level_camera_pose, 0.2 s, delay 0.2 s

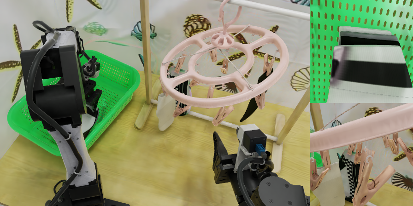R 161 518 335, -16 0 99, 99 0 16, 46. L -222 701 570, 0 100 -2, 92 -1 -39, 91. Camera 780, 1 77 63, 100 -1 0
R540629334484500599599500516046 L445675392500600498592499461091

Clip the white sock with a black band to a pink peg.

R545627341465500594592521534056 L447684395501600497592498462092
